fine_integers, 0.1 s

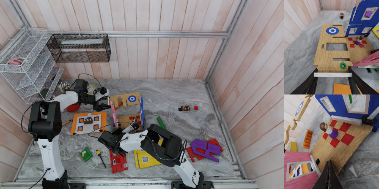R 306 33 33, 82 -11 -56, -50 -63 -60, 3. L 460 139 95, 20 -83 -53, -98 -20 -5, 68. Camera -124 -62 877, 64 -1 -77, -1 -100 0
30614,3276,3318,-22544,11536,-12679,259,45977,13862,9498,17838,-15022,10428,6792

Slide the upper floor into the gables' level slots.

30446,2478,2701,-22840,11448,-13108,168,44253,13653,8952,17486,-14643,10003,5614
